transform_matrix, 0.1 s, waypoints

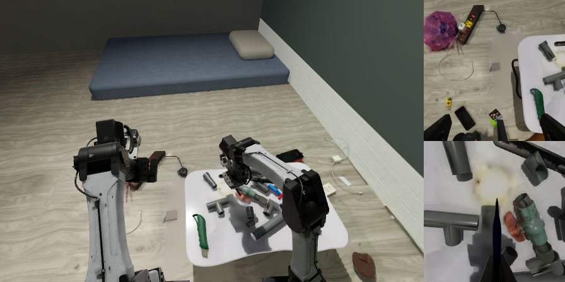R 344 -55 108, 4 1 -100, 41 -91 1, 8. L 274 272 313, 48 -1 -88, -1 -100 1, 95. Camera -103 72 847, 69 -4 -72, -4 -100 2
right matrix: 0.909 0.414 0.043 0.344 0.415 -0.910 0.007 -0.055 0.042 0.012 -0.999 0.108; gripper: 0.008
left matrix: 0.876 -0.009 0.482 0.274 -0.003 -1.000 -0.013 0.272 0.482 0.010 -0.876 0.313; gripper: 0.095

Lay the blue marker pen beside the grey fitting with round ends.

right matrix: 0.902 0.427 0.069 0.321 0.426 -0.904 0.025 -0.121 0.073 0.006 -0.997 0.108; gripper: 0.003
left matrix: 0.876 -0.009 0.482 0.274 -0.004 -1.000 -0.013 0.272 0.482 0.010 -0.876 0.313
